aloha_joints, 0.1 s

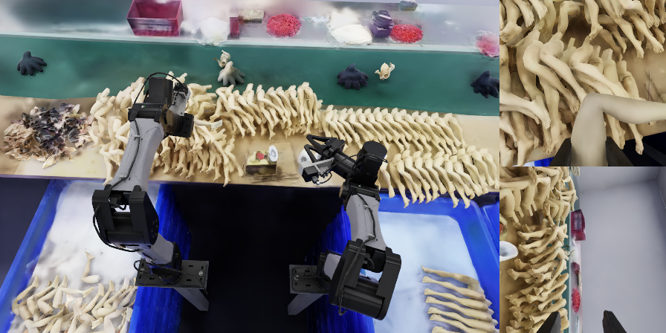R joints -16 63 34 15 -61 -93, 324 -161 245, 68 73 -11, 21 -5 98, 35. L joints 0 86 83 -52 10 7, 387 209 221, 54 -15 -82, -18 -98 6, 23. Camera -192 -5 951, 52 1 -85, 4 -100 1
[0.007, 1.508, 1.445, -0.914, 0.168, 0.123, 0.25, -0.272, 1.102, 0.589, 0.260, -1.070, -1.624, 0.38]

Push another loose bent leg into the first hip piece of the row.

[-0.081, 1.449, 1.475, -0.925, 0.134, 0.068, 0.00, -0.247, 1.082, 0.533, 0.354, -1.155, -1.665, 0.39]
